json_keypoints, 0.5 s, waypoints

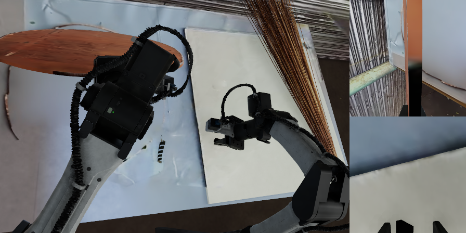R 345 -287 26, 6 32 -95, 97 -23 -2, 39. L 410 125 340, 66 6 -75, -75 -4 -66, 7. Camera 147 203 871, 29 -36 -89, -11 -93 34
{"right": {"points": [338.2, -325.8, 139.1, 316.3, -280.6, 26.2, 373.8, -294.2, 25.1]}, "left": {"points": [331.0, 118.1, 429.6, 399.9, 124.5, 330.6, 420.3, 125.6, 348.7]}}

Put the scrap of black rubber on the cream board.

{"right": {"points": [341.7, -268.8, 186.8, 311.6, -226.8, 73.2, 380.0, -233.7, 73.4]}, "left": {"points": [331.0, 118.3, 429.8, 402.7, 124.8, 333.2, 417.7, 125.6, 346.4]}}
